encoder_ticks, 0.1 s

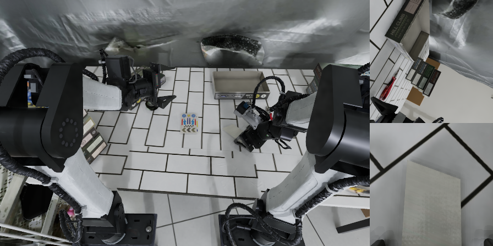R joints -19 95 39 -16 -32 -60, 307 -201 14, 41 42 -81, 71 -70 0, 78. L joints -1 97 47 24 51 -91, 415 53 165, 55 -79 -27, 44 0 90, 94. Camera -83 -4 580, 62 2 -79, 1 -100 -2
1831,3128,2488,1864,1679,1370,78,2041,3150,2586,2319,2633,1017,94

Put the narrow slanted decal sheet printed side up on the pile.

1834,3147,2471,1839,1712,1378,78,2041,3150,2586,2319,2633,1017,94
